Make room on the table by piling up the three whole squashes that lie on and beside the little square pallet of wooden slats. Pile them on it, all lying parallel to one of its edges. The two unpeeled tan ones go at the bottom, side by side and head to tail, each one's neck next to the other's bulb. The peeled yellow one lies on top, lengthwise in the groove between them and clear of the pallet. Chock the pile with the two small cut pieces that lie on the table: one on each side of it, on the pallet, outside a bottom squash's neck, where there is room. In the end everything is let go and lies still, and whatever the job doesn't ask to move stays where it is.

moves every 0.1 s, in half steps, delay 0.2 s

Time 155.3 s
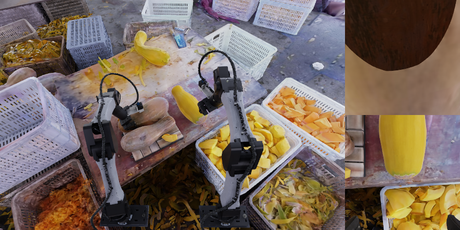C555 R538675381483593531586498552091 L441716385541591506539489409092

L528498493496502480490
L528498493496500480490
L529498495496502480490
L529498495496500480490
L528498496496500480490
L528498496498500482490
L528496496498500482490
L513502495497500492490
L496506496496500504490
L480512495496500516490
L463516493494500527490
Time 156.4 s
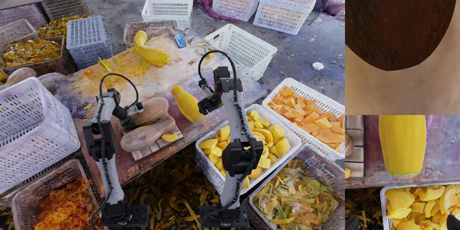C555 R538675381483593531586498552091 L441716385542591507539489409092

L464516494494500527514
L464516494495500526500
L464516494495500526500
L463524490490498526500
L460538488486494528500
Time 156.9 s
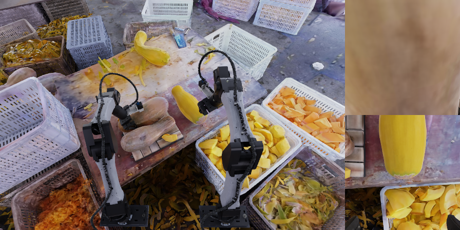C555 R538675381483593531586498552091 L442714386542590509538491408093

L451556482480492531500
L454546476478492521500
L459524479479492514500
L459498479482494508500
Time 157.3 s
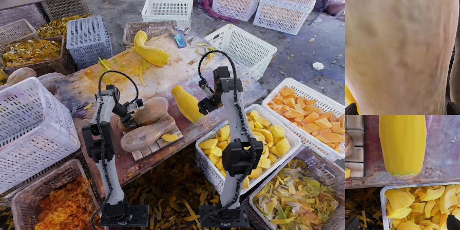C555 R538675381483593531586498552091 L444710387544589512536495407093

L457476482485494505500
L455494481485496508500
L459522479482496513500
L465548476479498516500
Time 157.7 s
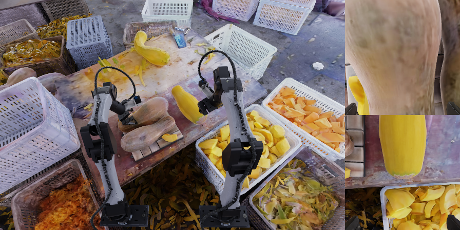C555 R538675381483593531586498552091 L443700388549586514537494407093

L465554482480498519500
L464554486482498519500
L463554487484498520500
L463548490487498520500
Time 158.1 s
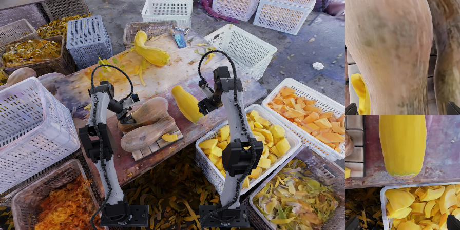C555 R538675381483593531586498552091 L443700386550586512537491407093

L464534492491498522500
L470522491494498519500
L477516492494500516500
L484512494495500512500
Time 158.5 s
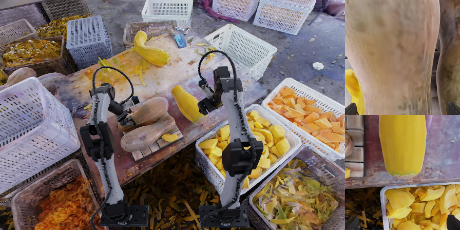C555 R538675381483593531586498552091 L440704386547588508538488408093

L488510495498500509500
L493504499
hold
L500496503
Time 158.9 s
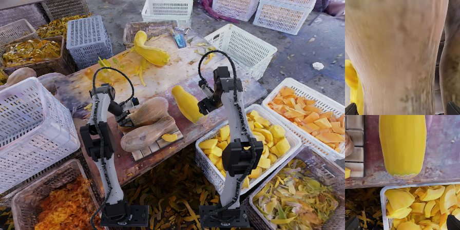C555 R538675381483593531586498552091 L438707384543590506538488408093

L502494504
L502494504
L503494503
L501494501
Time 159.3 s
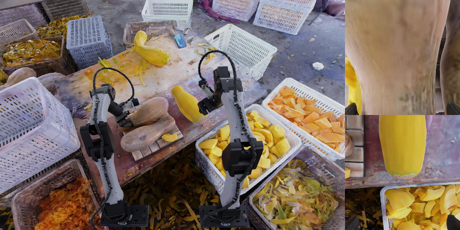C555 R538675381483593531586498552091 L438707385542591506538488408093

L501494501
L501494501
L501494501
R495528509 L494482489501490499500
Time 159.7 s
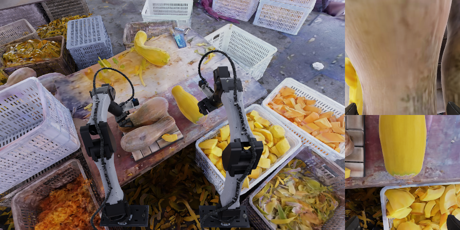C555 R538675381483593531586498552091 L438707385542591506538488408093

R491556519 L486470477501480499500
R487580529 L480458465503470500500
R491554527 L483456474503474500500
R486552536508500500500 L483456468500472500500
R482564540508500500500 L483464468499470501500
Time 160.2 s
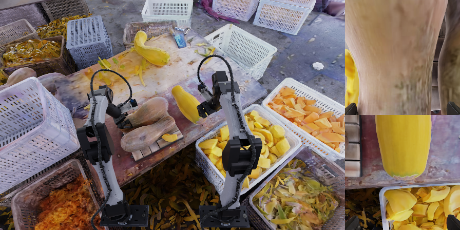C555 R538685382483594529586499552091 L436704381541590511546490412093

R478586542 L480468460497466500500
R483566533 L474456454501458501500
R488540527 L468448449504450504500
R494514519 L467446445506446505500
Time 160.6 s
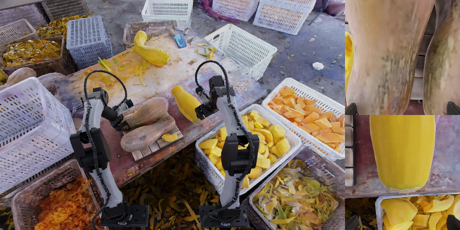C555 R536695386483594530585499552091 L433699374540590515558488419093

R496506513 L464444448506444505500
R496506507 L464448451506444505500
R497508503 L463452452504444504500
R497510500 L464454451503444503500
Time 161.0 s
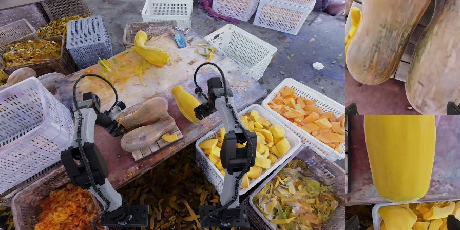C555 R536695388483593533585497552091 L429691363533590527576491436093

R499510499 L462452449503442503500
R500510497 L464454448502442504500
R500506497 L465454446502442504500
L465456446500442503500
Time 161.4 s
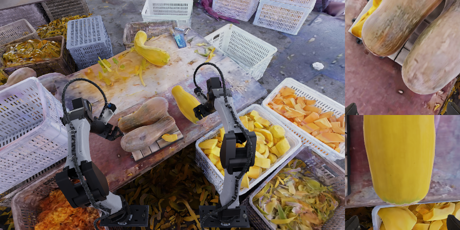C555 R535696388484593533586497552091 L424683354524590536590493458093

L465458443500442503500
L466460442499442501500
L469460442497442503500
L477474460496456502500
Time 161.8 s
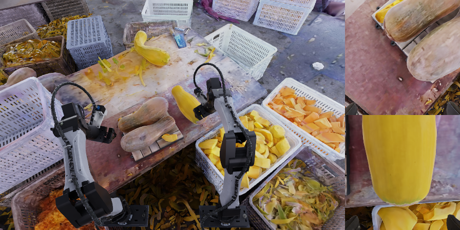C555 R535697388484593532586497551091 L420675345512589544598495482093

L477478463496460502500
L474478466499462501500
L474472466500462503500
L480474474502470504500
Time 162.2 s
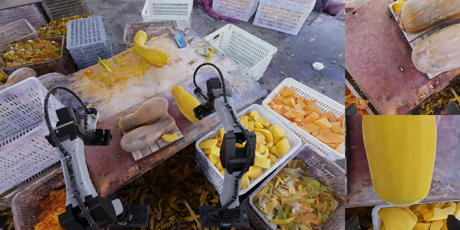C555 R535697388484593532586497551091 L418672339504590543600495502093

L484476479502474504500
L482478484502476504500
L481476485503476506500
L481472485505478507500
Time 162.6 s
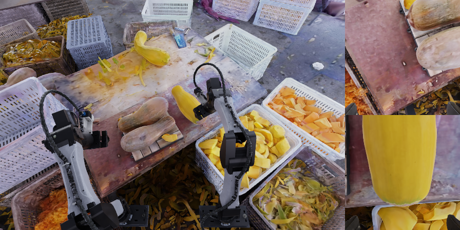C555 R535697388484593532586497551091 L417670335500590543599495512093

L482472487505478507500
L481470488505480507500
L481472488506480505500
L483476492506484505500
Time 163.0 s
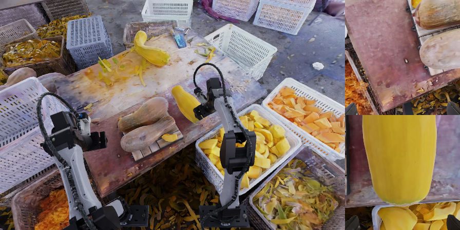C555 R535697388484593532586497551091 L416668332495590543598495520093

L487480496505486507500
L489482500503490506500
L489484503503492506500
L490484505503494506500
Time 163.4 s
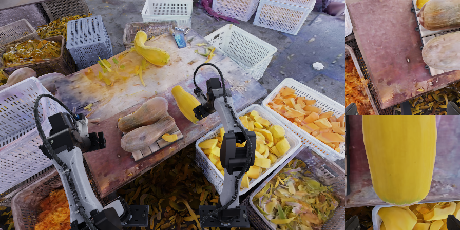C555 R535697388484593532586497551091 L415667330493590543597495525093

L489484506505494507500
L492486506504496504500
L493492505
L496494504
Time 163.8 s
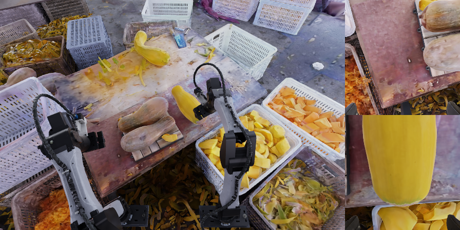C555 R535697388484593532586497551091 L414666330492590543596496527093

L499496504
L499498504
L497498503
hold
hold
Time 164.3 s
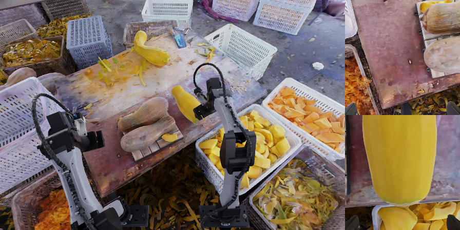C555 R535697388484593532586497551091 L414665331491589544596496528093

hold
R493526510
R487554520
R488554519
R490558523
R491548527
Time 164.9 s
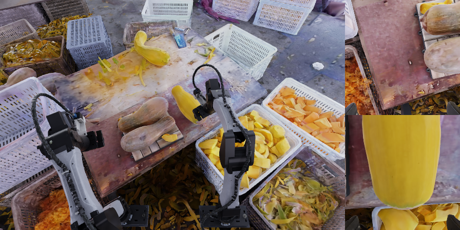C555 R534702388484594530585498553091 L414665331490589544596497528093

R494542530507502501500
R493542529
R497540524
R495538520
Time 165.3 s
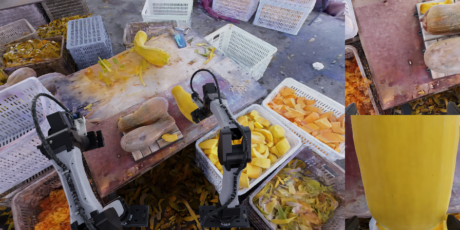C555 R533708390484594530585498553091 L413665331490589544596497528093

R494534516501500501489
R491528510500500503489
R488524508499498504491
R489524509499498504492
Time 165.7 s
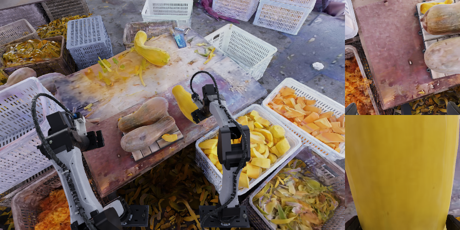C555 R534710392486594532586495551090 L413665331490589544596497528093

R489524509499498504492
R486524506495510512490
R483524506489522517490
R480524504485532525490
R479524505484540529490
R479524505484544532490
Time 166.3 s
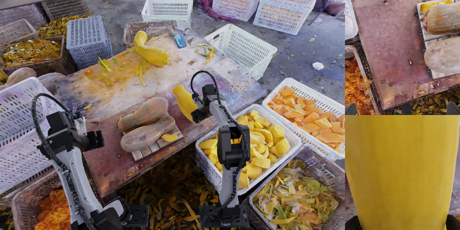C555 R533711392485594531588498548089 L413665331490589544596497528093

R479524505483544533490
R480526504484544535490
R480526504484544535490
R480526504486546533490
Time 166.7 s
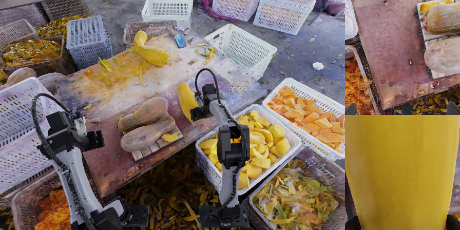C555 R531710391479593529595513528089 L413665331490589544596497528093

R480528504489546533490
R480526506491548533490
R482522511494548530490
R482520511496548531490
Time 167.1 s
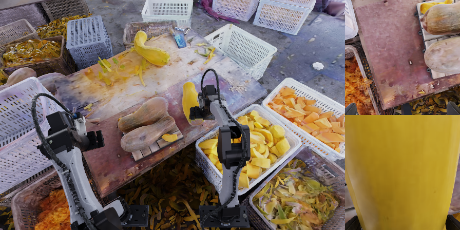C555 R528711390472592528596527508089 L413665331490589544596497528093

R484522512497548530490
R484522512498550528490
R484522512498550526490
R481522515498550523490
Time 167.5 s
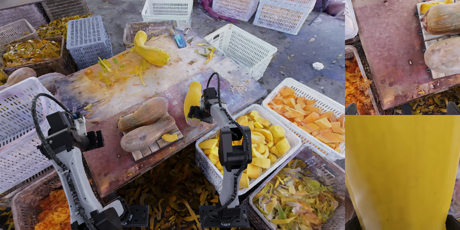C555 R525711390465587534590541487089 L413665331490589544596497528093

R478522515498550520490
R479522516499552518490
R480522519498554517490
R483518522498556517490
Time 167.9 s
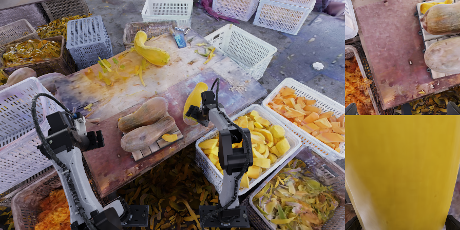C555 R521712390464584541581550469088 L413665331490589544596497528093

R481518523498556517490
R480520525495556514490
R478520526493554513490
R479522529489554512504
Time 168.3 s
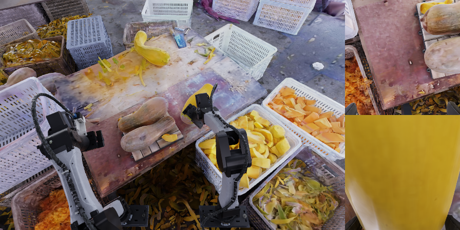C555 R517712393468582548570555453088 L413665331490589544596497528093

R476522532486554509500
R475524536482552508490
R476524538480552504504
R480522539479550502500
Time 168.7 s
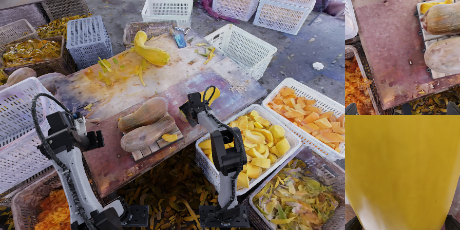C555 R512711398478582553551556435086 L413665331490589544596497528093

R486520539479550502500
R493516537478552504500
R499512537479554502500
R503512538482554502500
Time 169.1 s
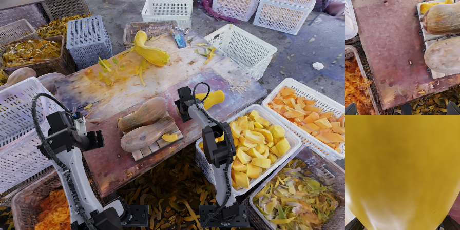C555 R506712406485586549533551420082 L413665331490589544596497528093

R509510535483556501500
R519508515486542498500
R525508499488528495500
R528510485490516493500
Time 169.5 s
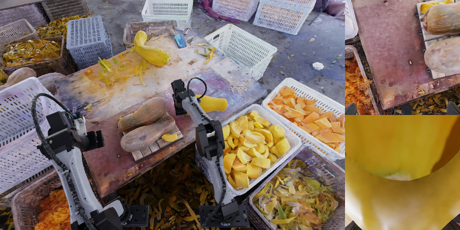C555 R503712415491588547512548413081 L413665331490589544596497528093

R526510486491512492500
R526512486491510492514
R526512486493508490512
R524510489493506490507
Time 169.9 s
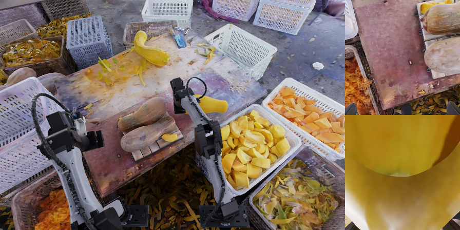C555 R503711414492588547507547412086 L413665331490589544596497528093

R521508492494506492500
R518508492495504493500
R512512492496502496500
R509476481
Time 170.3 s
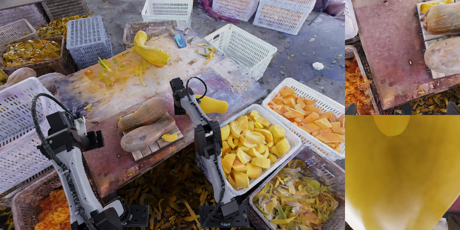C555 R503711414494589546507546412093 L413665331490589544596497528093

R509442467
R534428460497500500500
R559418456500500503500
R562420468
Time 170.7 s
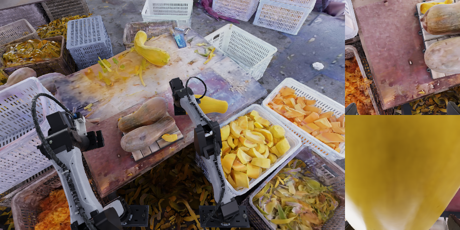C555 R503711412495589544508545411093 L413665331490589544596497528093

R583426487509500508500
R592438506515498511500
R577446508518494513500
R576452512520492513500
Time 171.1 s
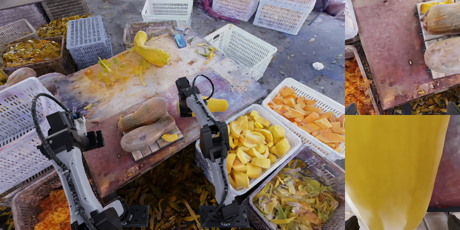C555 R515706405496592540506540409093 L413665331490589544596497528093

R579458518522490515500
R579462521522490515500
R586468525525492515500
R589472527525492515500
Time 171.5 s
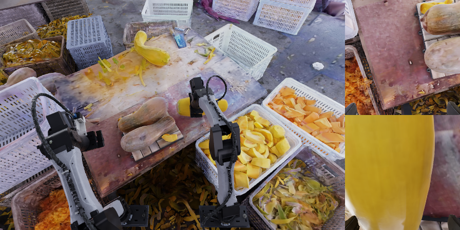C555 R527704404490590542504543410093 L413665331490589544596497528093

R586478527525492512500
R588480529523492510500
R579478529523490510500
R569474531526488510500
